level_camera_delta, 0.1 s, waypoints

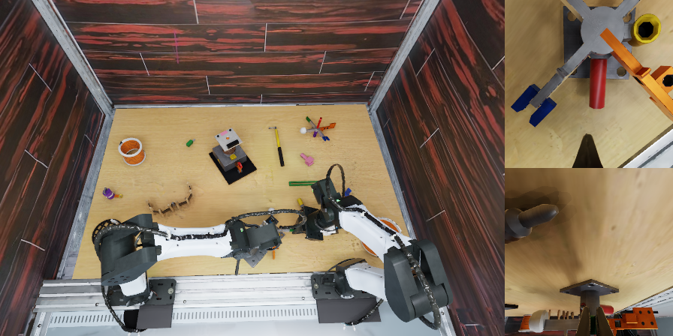R 154 890 281, -51 86 -1, 1 0 -100, 6. L 13 895 224, 16 97 20, 71 3 -70, 0. Camera 936, 1 86 50, 100 -1 0

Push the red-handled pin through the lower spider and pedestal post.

R500500500499500500494 L489501492498499502500
